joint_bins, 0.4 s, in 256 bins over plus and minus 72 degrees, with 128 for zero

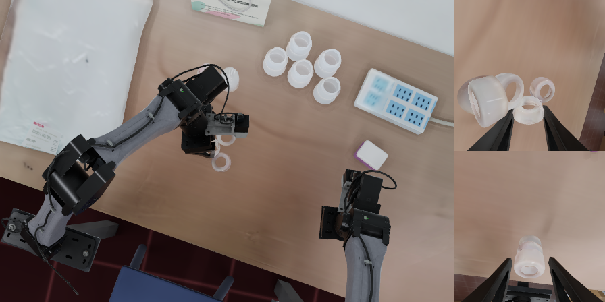R joints 4 89 55 -57 1 -8, 249 -287 49, -1 0 -100, 21 -98 0, 59. L joints -29 125 94 -59 30 39, 320 41 29, -24 -42 -87, -88 -29 38, 44. Camera 208 -39 1412, 8 3 -100, 33 -94 0

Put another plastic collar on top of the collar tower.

125 124 138 113 120 126 167 131 119 125 124 132 132 92
